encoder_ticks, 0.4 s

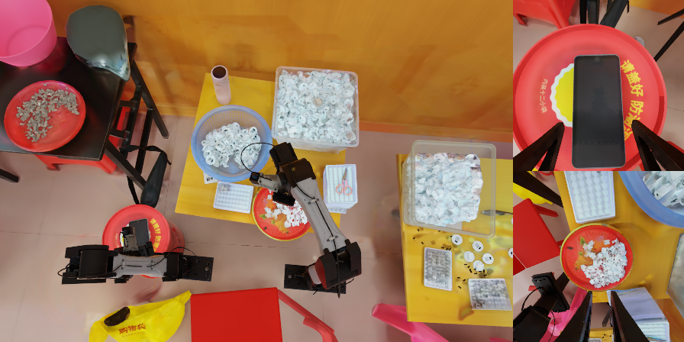R joints 27 91 83 -80 -4 -51, 248 -90 164, 1 7 -100, 98 -21 -1, 26. L joints 97 120 21 13 31 79, 62 431 -122, 50 13 -86, 28 -96 1, 91. Camera -16 -22 1238, 30 2 -96, 9 -100 1
2357,3083,2989,1143,2006,1471,26,3151,3409,2291,2195,2400,2950,91

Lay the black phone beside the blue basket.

2355,3078,2992,1143,2005,1474,26,3151,3409,2291,2195,2400,2950,92
